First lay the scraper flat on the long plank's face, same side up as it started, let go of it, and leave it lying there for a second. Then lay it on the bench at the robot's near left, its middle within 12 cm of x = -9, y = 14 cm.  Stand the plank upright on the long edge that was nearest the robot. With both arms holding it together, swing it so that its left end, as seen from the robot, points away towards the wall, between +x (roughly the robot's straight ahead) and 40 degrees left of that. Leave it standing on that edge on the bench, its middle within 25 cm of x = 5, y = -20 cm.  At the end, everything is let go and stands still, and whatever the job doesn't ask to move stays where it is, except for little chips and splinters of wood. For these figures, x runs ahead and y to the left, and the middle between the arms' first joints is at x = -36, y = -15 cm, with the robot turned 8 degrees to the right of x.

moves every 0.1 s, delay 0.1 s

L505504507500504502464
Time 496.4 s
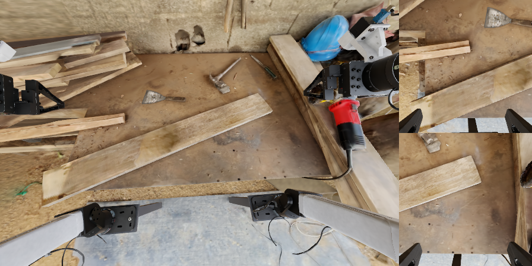C564 R580569310497589546600500508095 L404571298499590544600499504095

L511509514500509504464
L520519527500517508481
L527526538499524511500
L535534553500534517500
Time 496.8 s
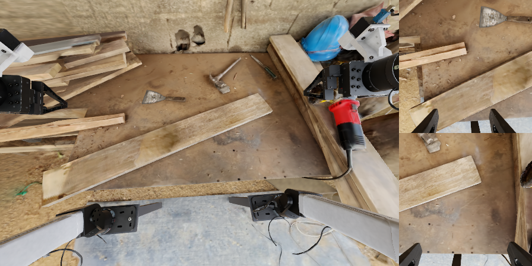C564 R580569310497589546600500508095 L409574302501590543600502493058

L539538564502541521500
L544541571503548524500
L545541575504552525500
L546541577505554526500
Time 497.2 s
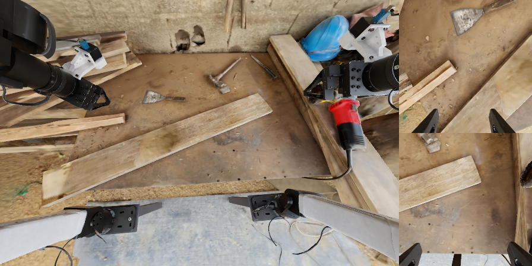C564 R580569310497589546600500508095 L424589320503592539586517451058

L547537578506556526500
L549532580508556524500
L550532579508555523500
L548538572506548521500
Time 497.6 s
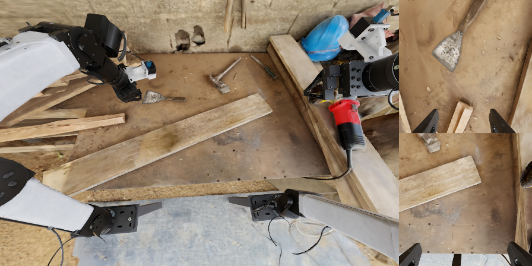C564 R580569310497589546600500508095 L441605343503593537541533415058

L545544565505541518500
L537545552503529514500
L530543542502520510500
L520533529502511506500
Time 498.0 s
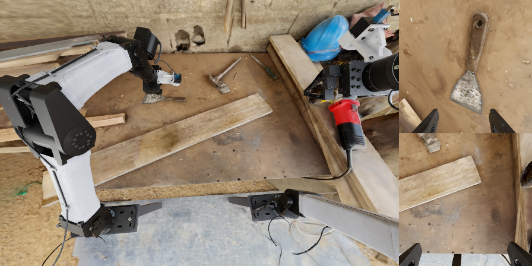C564 R580569310497589546600500508095 L456621363504592539500539408058

L514524521502506503500
L508512511501503502500
L505504508
L504501505
